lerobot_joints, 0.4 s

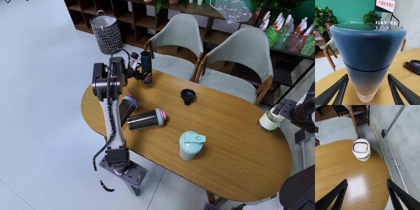R joints -8 94 88 -50 5 8, 418 -306 221, 54 -17 -83, -29 -96 0, 87. L joints 34 126 74 35 54 12, 524 418 133, 91 -37 -17, -37 -93 3, 86. Camera -119 3 714, 56 28 -78, 46 -89 0
{"right_j1.pos": -7.6, "right_j2.pos": 94.1, "right_j3.pos": 87.9, "right_j4.pos": -49.9, "right_j5.pos": 5.4, "right_j6.pos": 7.6, "right_grip.pos": 93, "left_j1.pos": 33.5, "left_j2.pos": 125.8, "left_j3.pos": 73.8, "left_j4.pos": 35.4, "left_j5.pos": 54.3, "left_j6.pos": 11.7, "left_grip.pos": 92}

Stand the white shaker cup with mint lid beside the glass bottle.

{"right_j1.pos": -7.6, "right_j2.pos": 93.7, "right_j3.pos": 88.0, "right_j4.pos": -50.1, "right_j5.pos": 5.5, "right_j6.pos": 7.7, "right_grip.pos": 94, "left_j1.pos": 40.3, "left_j2.pos": 115.6, "left_j3.pos": 66.1, "left_j4.pos": 30.6, "left_j5.pos": 59.8, "left_j6.pos": 15.8, "left_grip.pos": 100}
